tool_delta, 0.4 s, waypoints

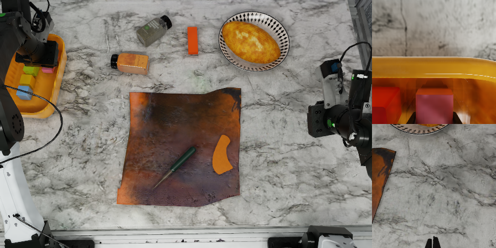R 298 684 295, -10 83 54, 98 0 19, 0. L -378 842 509, 2 97 24, 100 0 -8, 29. Camera 863, 1 93 36, 100 -2 0

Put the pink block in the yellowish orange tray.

R500500500501500500500 L500500493500500500512
